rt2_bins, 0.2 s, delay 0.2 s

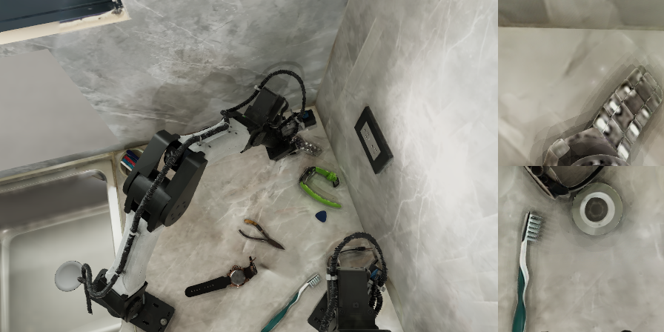R 175 -171 137, 22 -5 -97, -17 -99 1, 37. L 528 65 20, 43 -50 -75, -74 -67 3, 51. Camera 109 -14 864, 34 17 -93, 45 -89 0

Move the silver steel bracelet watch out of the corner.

0 128 128 128 128 128 128 151 128 128 128 128 128 127 164
